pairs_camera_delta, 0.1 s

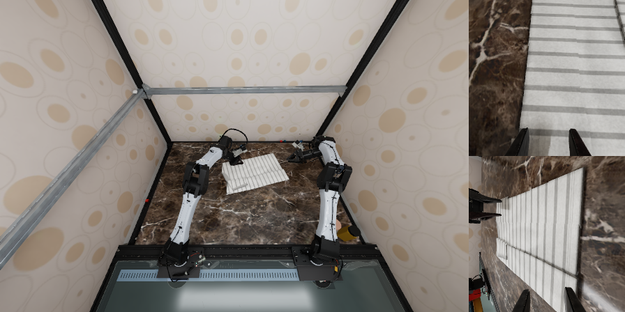R 357 25 905, -79 30 53, 61 34 72, 31. L 43 32 955, 70 31 64, 28 70 -65, 36. Camera 797, 0 -64 -77

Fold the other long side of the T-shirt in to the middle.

R: rotation rx=+0.1 ry=+0.0 rz=+0.0 grip=+1 | L: position x=-5 y=-22 z=-4 rotation rx=+7.0 ry=-1.2 rz=+0.3 grip=+1
